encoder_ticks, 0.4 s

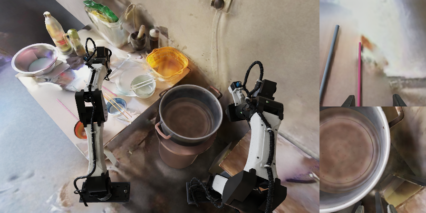R joints -23 73 72 -63 -16 -31, 288 -299 219, 49 10 -87, 20 -98 0, 24. L joints 5 148 136 -49 -21 -45, 599 343 68, 41 40 -82, 80 -59 11, 39. Camera -90 10 877, 52 -1 -86, 0 -100 2
1790,2883,2862,1333,1866,1701,24,2103,3736,3592,1491,1805,1535,39

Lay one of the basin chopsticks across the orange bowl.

1790,2883,2862,1333,1866,1701,25,2110,3732,3579,1499,1792,1551,39
